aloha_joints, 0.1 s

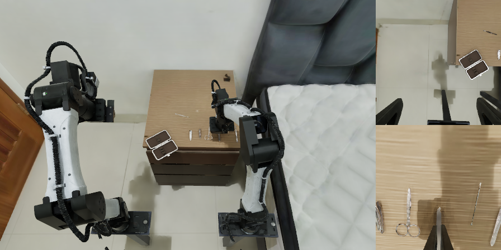R joints 13 112 75 -42 2 11, 389 -148 510, 19 2 -98, 3 -100 -1, 5. L joints 14 76 98 -84 5 11, 270 280 792, 47 2 -88, 3 -100 0, 94. Camera -157 -20 1374, 56 1 -83, 2 -100 0
[0.240, 1.326, 1.709, -1.470, 0.094, 0.189, 1.00, 0.223, 1.958, 1.309, -0.729, 0.028, 0.191, 0.05]

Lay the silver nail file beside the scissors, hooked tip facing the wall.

[0.240, 1.326, 1.709, -1.470, 0.094, 0.189, 1.00, 0.212, 1.908, 1.277, -0.689, 0.050, 0.195, 0.00]
